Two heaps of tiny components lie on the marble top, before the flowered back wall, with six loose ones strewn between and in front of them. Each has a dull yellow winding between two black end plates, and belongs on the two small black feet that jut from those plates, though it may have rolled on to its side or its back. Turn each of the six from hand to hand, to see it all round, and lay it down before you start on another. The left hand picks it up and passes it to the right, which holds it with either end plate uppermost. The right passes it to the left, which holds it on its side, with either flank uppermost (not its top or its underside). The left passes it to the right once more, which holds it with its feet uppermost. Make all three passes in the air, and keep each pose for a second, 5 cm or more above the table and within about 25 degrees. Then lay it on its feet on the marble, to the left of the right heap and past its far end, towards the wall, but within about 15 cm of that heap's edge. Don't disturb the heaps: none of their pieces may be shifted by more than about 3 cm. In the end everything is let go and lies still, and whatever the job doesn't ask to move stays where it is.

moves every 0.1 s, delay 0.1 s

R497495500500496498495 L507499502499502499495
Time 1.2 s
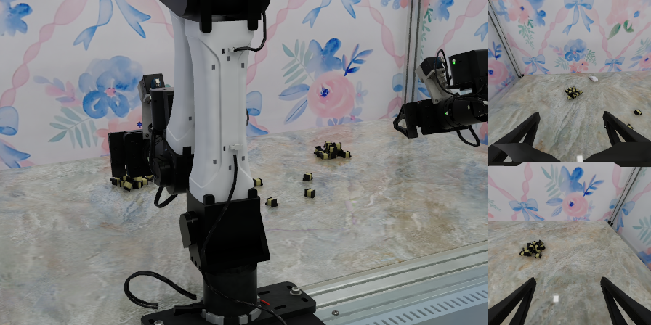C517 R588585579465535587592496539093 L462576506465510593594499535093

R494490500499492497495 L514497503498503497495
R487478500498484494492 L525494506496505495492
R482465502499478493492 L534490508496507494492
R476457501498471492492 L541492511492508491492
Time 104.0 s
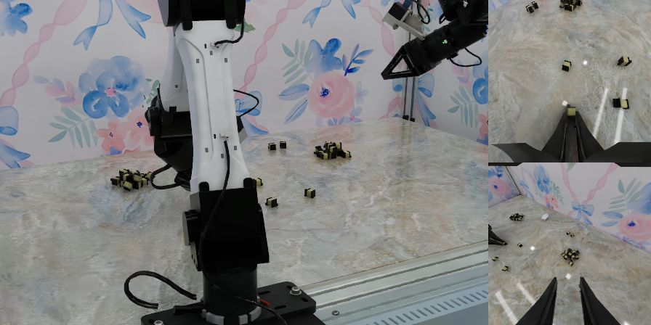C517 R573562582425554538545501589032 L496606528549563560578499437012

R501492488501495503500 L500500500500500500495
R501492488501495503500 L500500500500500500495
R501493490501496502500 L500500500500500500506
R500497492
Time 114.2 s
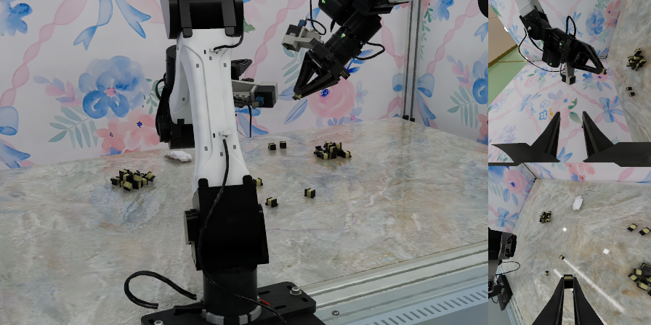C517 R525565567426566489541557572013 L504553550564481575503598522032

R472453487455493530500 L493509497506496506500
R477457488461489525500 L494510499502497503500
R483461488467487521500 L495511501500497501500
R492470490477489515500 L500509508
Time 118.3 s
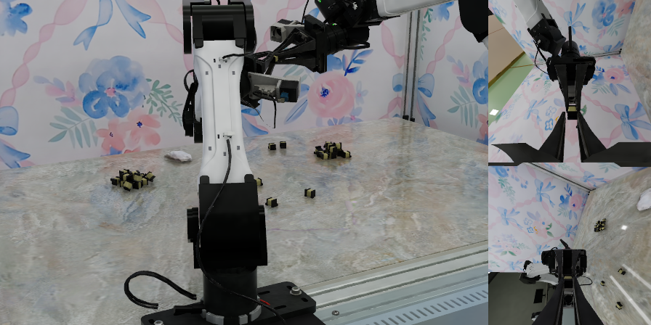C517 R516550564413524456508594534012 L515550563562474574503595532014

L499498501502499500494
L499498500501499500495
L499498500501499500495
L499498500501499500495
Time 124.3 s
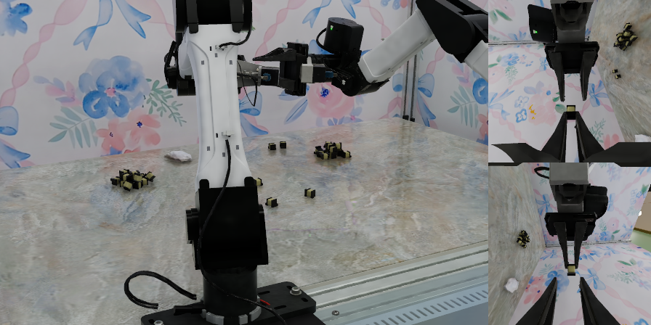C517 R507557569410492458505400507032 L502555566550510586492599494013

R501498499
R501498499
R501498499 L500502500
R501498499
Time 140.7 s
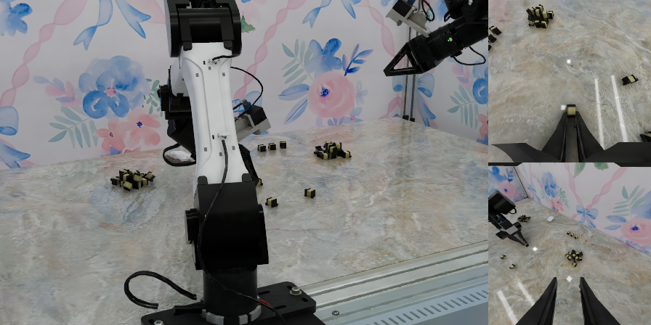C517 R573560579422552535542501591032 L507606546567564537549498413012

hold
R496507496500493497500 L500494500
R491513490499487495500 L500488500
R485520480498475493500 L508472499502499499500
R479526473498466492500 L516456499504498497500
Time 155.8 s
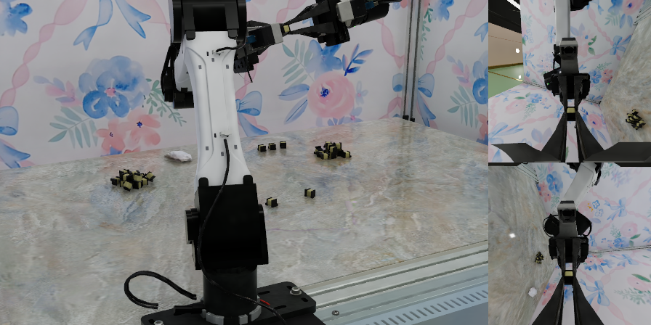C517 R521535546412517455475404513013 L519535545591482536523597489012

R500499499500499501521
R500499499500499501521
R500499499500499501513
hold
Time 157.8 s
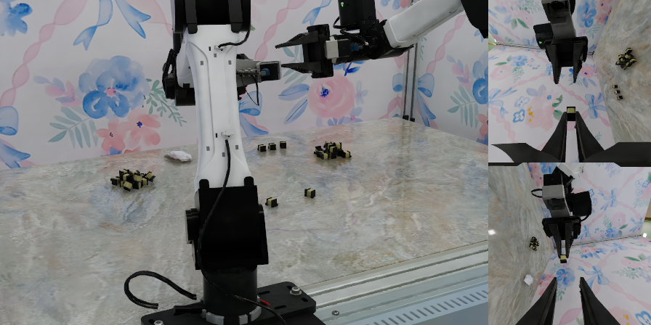C517 R517553570409500458493401514032 L504556564555507583501600491013

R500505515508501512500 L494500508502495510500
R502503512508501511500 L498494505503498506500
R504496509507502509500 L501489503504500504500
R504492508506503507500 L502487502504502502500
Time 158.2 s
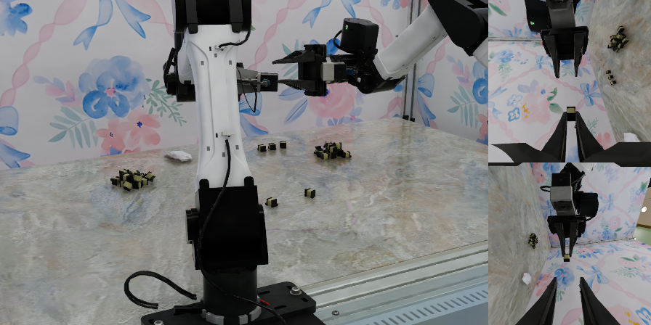C517 R517559571411494455501401510032 L501559566549513586494599489013

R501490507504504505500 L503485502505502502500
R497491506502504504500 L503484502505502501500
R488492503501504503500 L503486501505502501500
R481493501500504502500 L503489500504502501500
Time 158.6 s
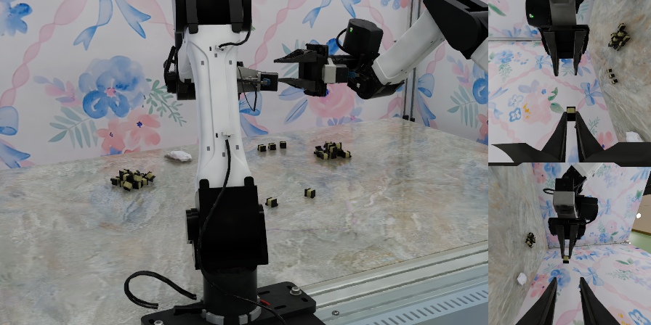C517 R517558571411493454504400507032 L501558566549512587493599490013

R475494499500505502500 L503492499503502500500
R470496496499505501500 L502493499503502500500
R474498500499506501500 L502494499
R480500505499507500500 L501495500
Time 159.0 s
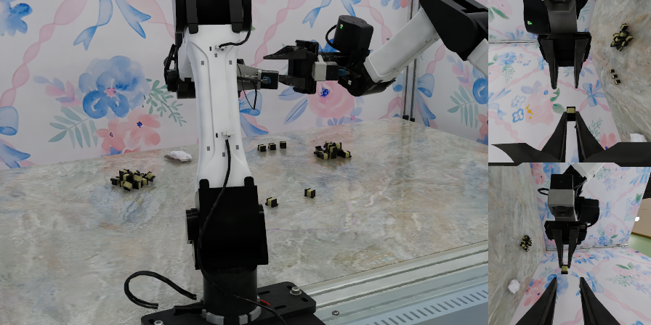C517 R510556566413493452505400506032 L502556566550510586492599492013

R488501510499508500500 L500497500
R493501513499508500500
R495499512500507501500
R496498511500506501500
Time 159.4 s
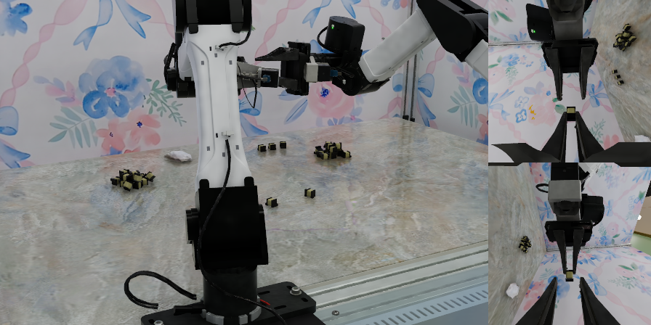C517 R508557566412493453504400507032 L502555566550509586492599494013

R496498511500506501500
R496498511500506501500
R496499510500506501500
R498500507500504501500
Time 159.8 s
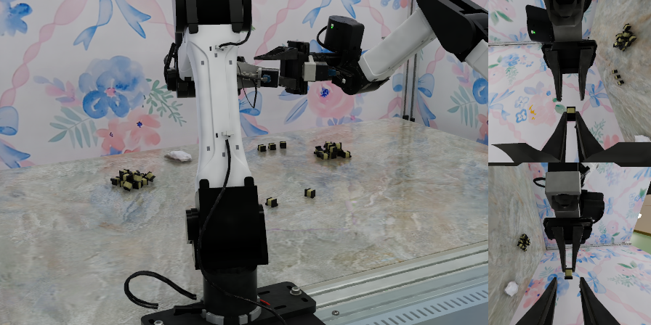C517 R507556568410492456505400507032 L502555566550509586492599494013

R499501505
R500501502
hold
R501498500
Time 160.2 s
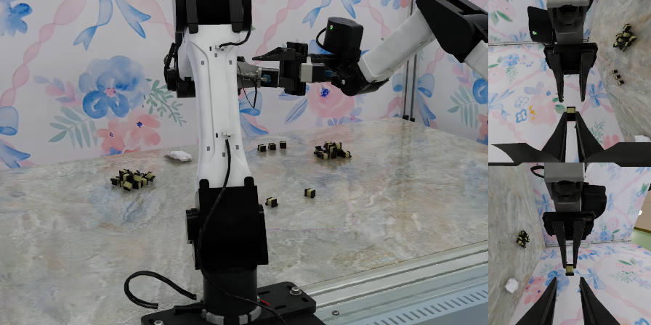C517 R506557569409492458505400507032 L502555566550509586492600494013

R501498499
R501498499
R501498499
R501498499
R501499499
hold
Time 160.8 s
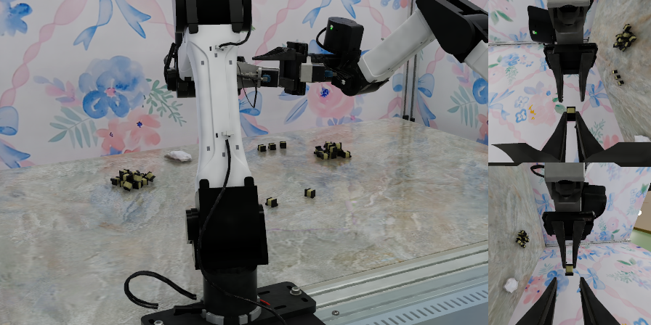C517 R506557569409492458506400507032 L502555566550509586492600494013

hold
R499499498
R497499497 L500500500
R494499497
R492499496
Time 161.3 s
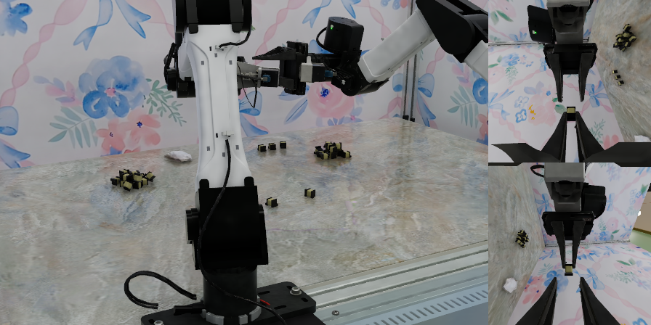C517 R506556569410492458506400506032 L502555566550509586492600494013

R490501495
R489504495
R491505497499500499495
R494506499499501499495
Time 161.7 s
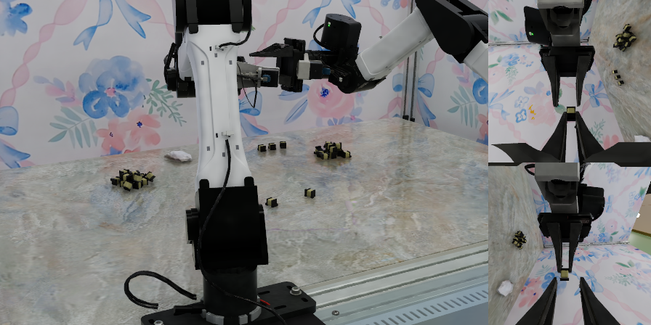C517 R504555567410492457507400505031 L502555566550509586492600494013

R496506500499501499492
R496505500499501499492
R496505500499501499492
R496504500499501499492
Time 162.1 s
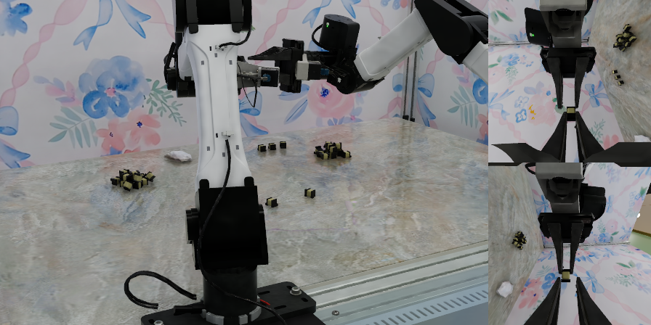C517 R504555567410492457506400506020 L502555566550509586492600494013

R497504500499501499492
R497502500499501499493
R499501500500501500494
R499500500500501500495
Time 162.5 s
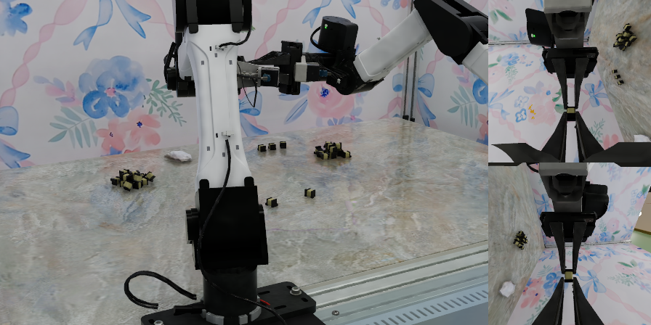C517 R504556568410492458506400506012 L502555566550510586492599493013

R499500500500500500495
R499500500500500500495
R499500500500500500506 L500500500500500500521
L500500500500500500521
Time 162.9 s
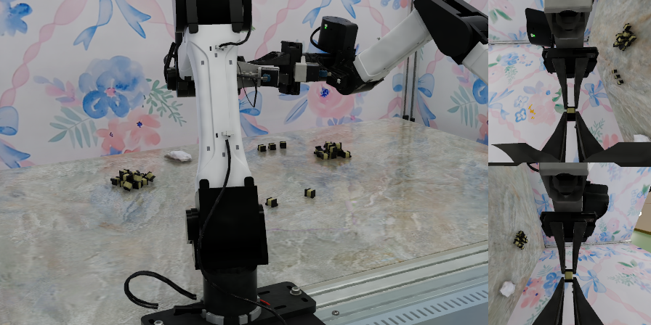C517 R503556568410492458506400506012 L502555566550510586492599493019

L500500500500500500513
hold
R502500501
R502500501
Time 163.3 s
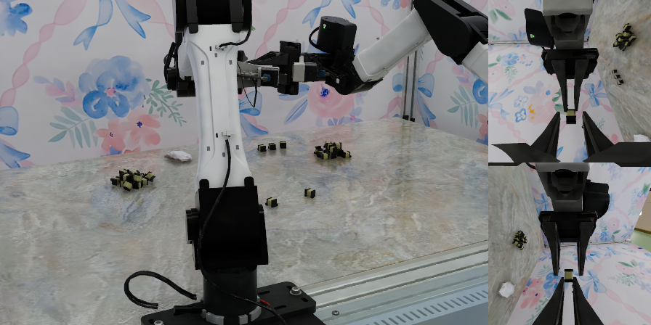C517 R503556567410492458506400506012 L502555566550510586492599493033

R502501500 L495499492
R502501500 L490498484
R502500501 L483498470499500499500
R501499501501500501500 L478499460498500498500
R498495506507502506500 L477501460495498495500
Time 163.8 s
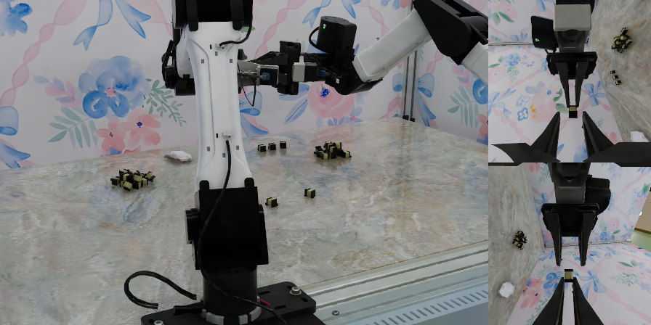C517 R503556567410492458506400506012 L499554559550511586493599492033

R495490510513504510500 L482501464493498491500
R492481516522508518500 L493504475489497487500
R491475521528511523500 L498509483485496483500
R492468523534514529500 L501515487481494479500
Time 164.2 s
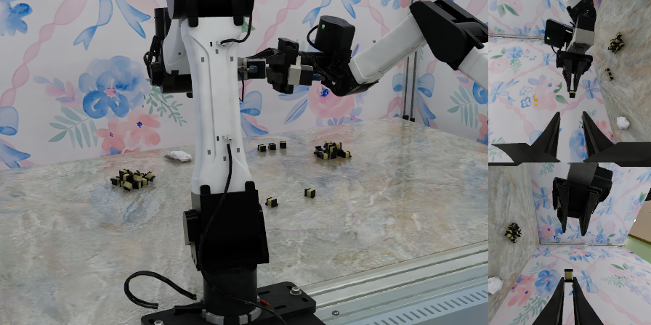C517 R500553571409487460518402490012 L495551550548511587503599486033

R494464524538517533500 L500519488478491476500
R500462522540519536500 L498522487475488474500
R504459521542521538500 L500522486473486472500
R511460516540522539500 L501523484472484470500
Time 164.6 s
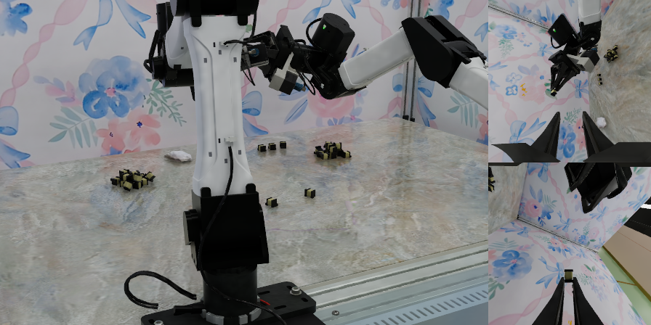C517 R497545577411473464543424452012 L495552547543517588526591469033

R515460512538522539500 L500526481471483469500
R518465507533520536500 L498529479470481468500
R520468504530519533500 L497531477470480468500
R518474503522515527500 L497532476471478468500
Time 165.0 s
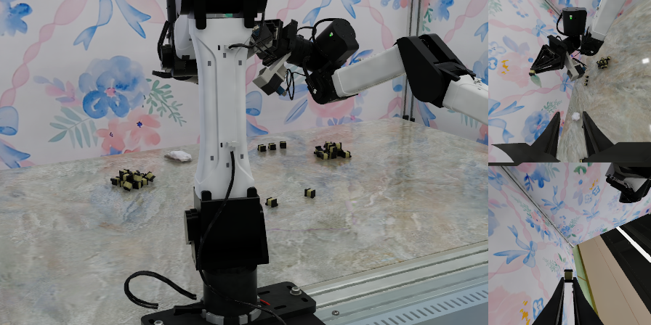C517 R500537579416458465552458425012 L496554542537526589552573457033

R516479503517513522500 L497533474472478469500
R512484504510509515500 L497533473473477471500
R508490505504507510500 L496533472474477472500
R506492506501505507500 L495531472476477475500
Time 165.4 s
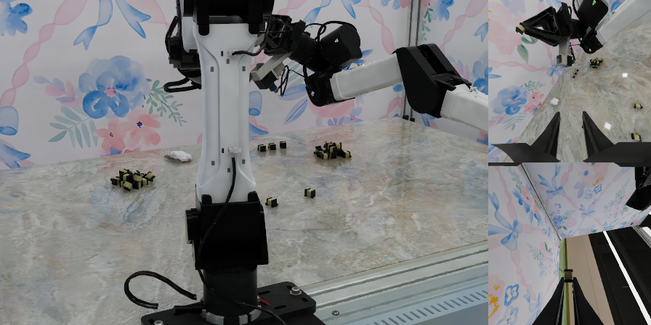C517 R503532578421450464550482415012 L497559535529537588578544456033

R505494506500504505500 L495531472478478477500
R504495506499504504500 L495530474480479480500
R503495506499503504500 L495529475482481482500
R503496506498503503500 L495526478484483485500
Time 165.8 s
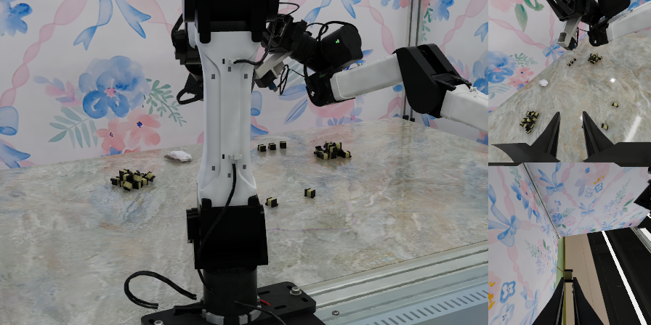C517 R504531578422448465549485414012 L497563527520549585594515469033

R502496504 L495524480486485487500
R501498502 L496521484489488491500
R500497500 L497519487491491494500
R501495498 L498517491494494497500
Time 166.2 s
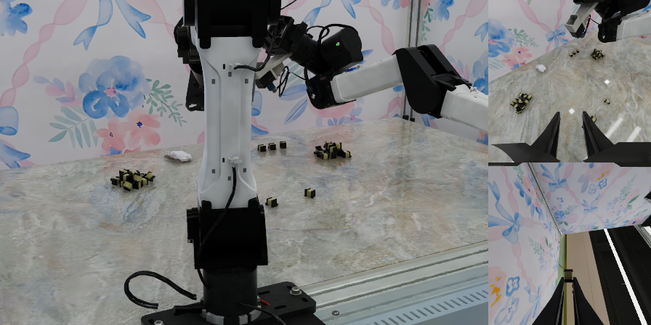C517 R504532580422446468547483413012 L496566523516554582598502480033

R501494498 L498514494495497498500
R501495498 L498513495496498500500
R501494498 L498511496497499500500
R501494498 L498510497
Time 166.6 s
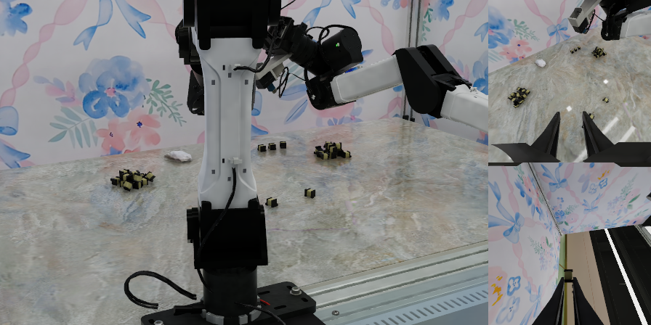C517 R504532580422446468547483413012 L496567522515556581598500482033

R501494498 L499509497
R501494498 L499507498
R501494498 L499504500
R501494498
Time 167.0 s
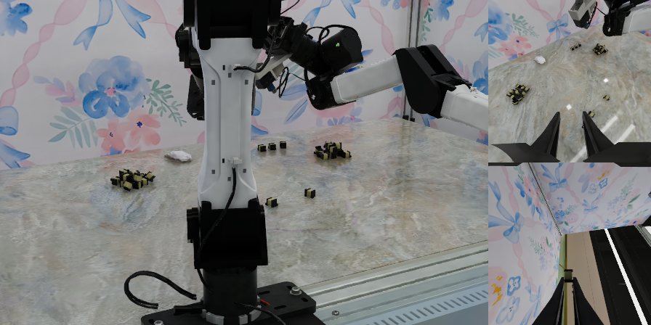C517 R504532580422446468547483413012 L496569521514558580599499483033

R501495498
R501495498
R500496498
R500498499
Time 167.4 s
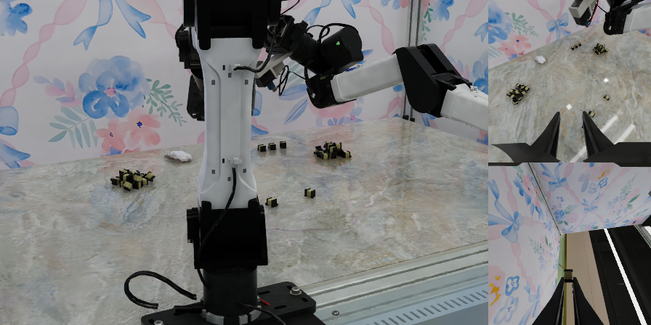C517 R505531580422446468547484413012 L495569521514558580599499483033

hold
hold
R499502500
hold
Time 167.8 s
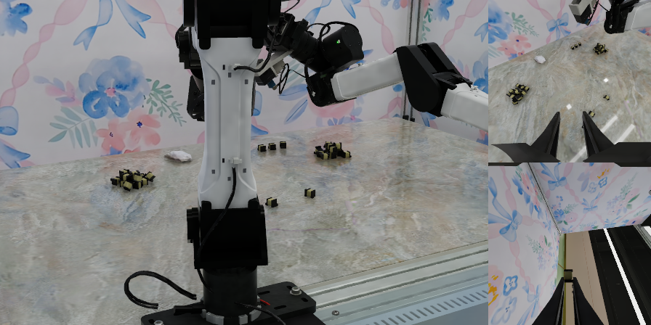C517 R505530580423446468547484413012 L495570521514558580599499483033

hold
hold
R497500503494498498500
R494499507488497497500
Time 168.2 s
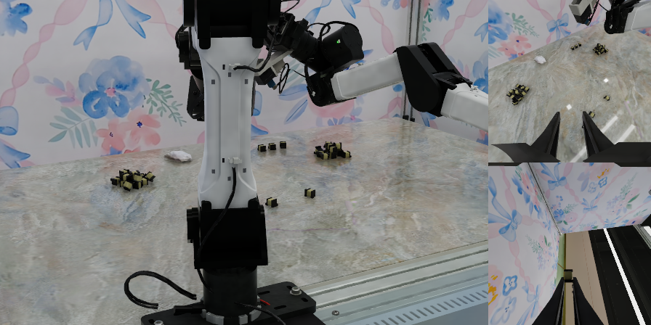C517 R505530580423445468547485413012 L495569521514557581599499483033

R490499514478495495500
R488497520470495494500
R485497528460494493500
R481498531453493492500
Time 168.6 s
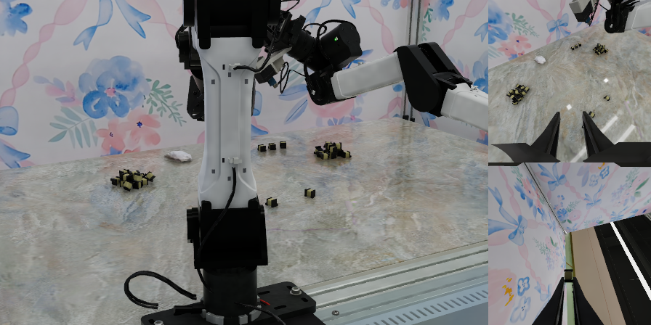C517 R503530583421445474549468419012 L495569521514557581599499483033

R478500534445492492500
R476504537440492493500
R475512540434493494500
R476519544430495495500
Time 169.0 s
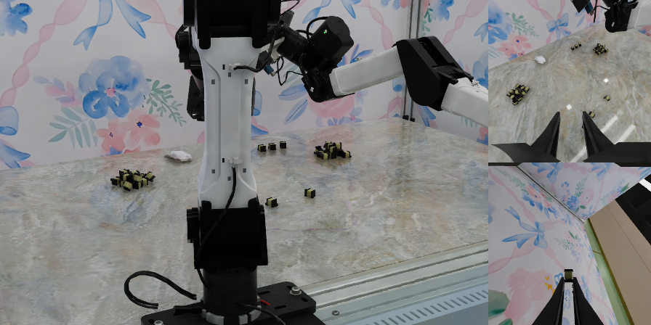C517 R497530594417445500549426454012 L495569521514557581599499483033

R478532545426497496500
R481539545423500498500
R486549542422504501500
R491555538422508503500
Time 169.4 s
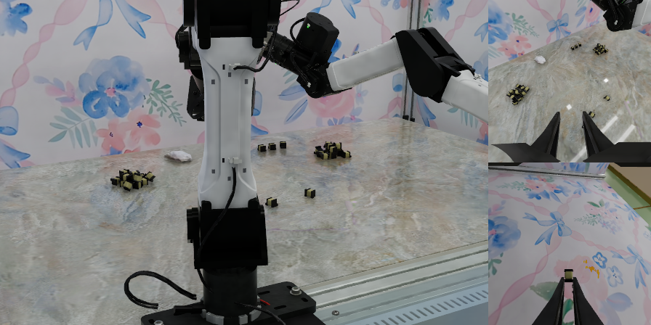C517 R491540605414461534545412514012 L495569521514557581599499483033

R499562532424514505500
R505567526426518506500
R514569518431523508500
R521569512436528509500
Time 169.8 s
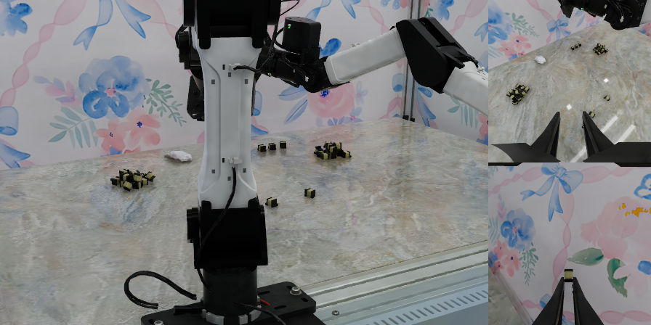C517 R491558613423495564554442561013 L495569521514557581599499483033

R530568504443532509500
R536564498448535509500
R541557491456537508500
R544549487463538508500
